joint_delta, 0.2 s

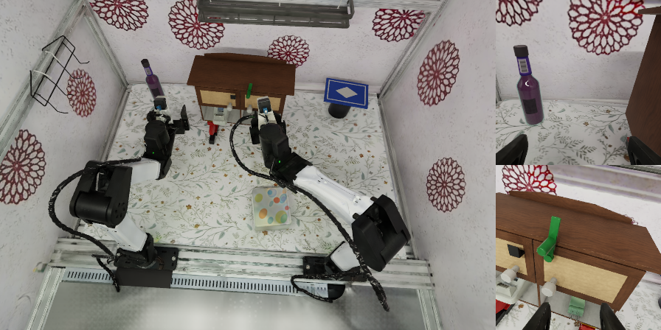R joints 42 89 61 14 32 0, 401 -49 274, 97 17 -17, 20 -97 13, 41. L joints -8 98 40 52 -11 -2, 472 268 186, 100 5 -9, 5 -100 1, 83. Camera -122 -21 935, 46 1 -89, 5 -100 1

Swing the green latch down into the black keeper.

R542572585519563475499 L581649601563583521501
